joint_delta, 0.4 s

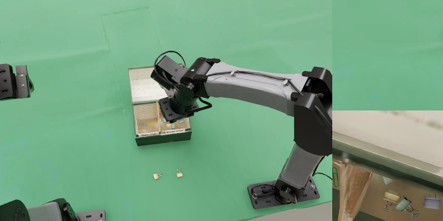R joints 47 103 79 -52 -2 32, 258 -21 103, 13 20 -97, 27 -95 -16, 31. L joints 13 77 99 -85 6 10, 275 356 313, 44 0 -90, 2 -100 1, 92. Camera -97 54 799, 48 -7 -88, -15 -99 0

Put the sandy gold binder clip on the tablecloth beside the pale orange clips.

R502534444581526544501
